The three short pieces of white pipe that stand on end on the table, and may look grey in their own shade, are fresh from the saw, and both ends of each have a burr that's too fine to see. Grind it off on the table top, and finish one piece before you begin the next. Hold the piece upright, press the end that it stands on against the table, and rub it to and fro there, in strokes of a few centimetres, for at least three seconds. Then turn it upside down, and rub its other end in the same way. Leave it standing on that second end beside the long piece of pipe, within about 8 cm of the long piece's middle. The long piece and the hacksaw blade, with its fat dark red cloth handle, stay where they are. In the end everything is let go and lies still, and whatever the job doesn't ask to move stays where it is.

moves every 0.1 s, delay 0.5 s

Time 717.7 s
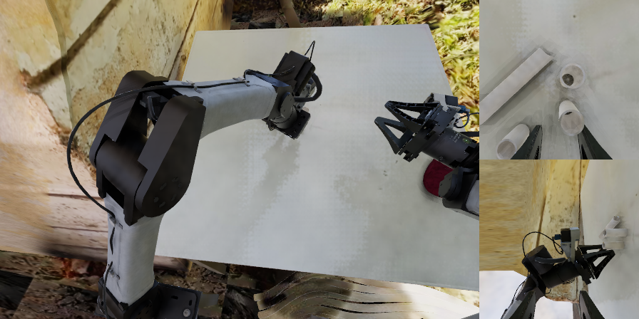C560 R563595330429500571499600499045 L527629348527590535579500439037

L502479501504501497500
L502479501504501497500
L502479501504501497500
L502480501504501497500
L502482501503501497500
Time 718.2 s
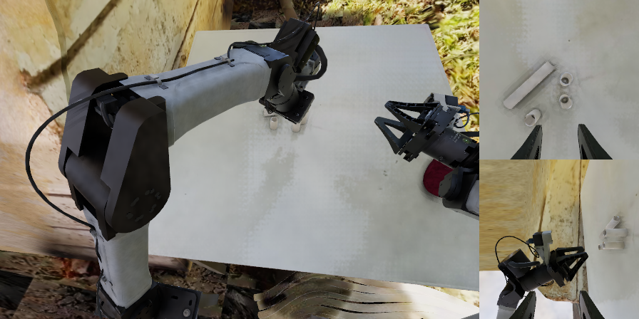C560 R563595330429500571499600499045 L527614348530587539579500439037

L502489500
L502496501
hold
hold
hold
L500502500
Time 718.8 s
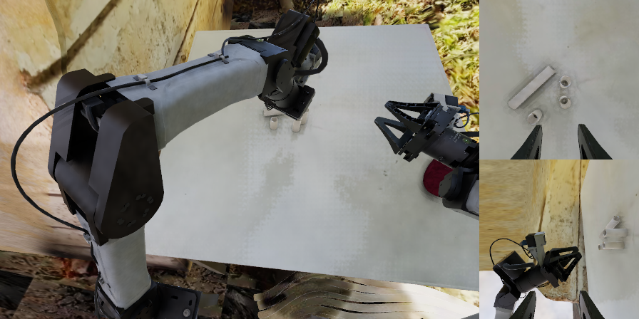C560 R563595330429500571499600499045 L528609348532585541579500439037

L499502500
L499503500
L499502500
L500502500
L500502500
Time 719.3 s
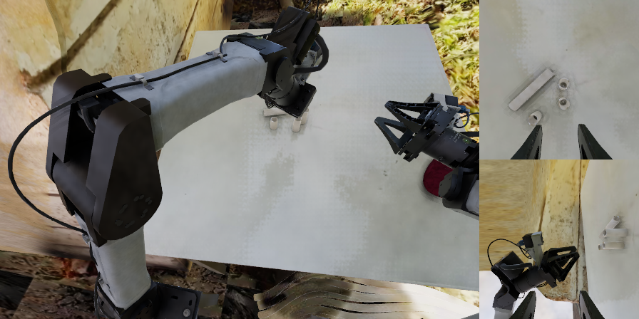C560 R563595330429500571499600499045 L528608348533585541578499438037

L500502500
L500502500
L500502500
L500502500
L500502500
